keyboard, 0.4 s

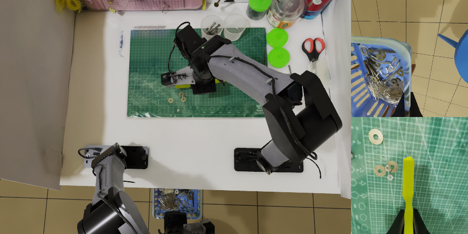R 20 807 241, -10 99 3, -11 -4 99, 13. L -53 919 -170, 1 96 29, 0 29 -96, 3. Camera 844, -6 98 17, 100 6 0

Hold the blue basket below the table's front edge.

R> f1 x13 L> s1 x3
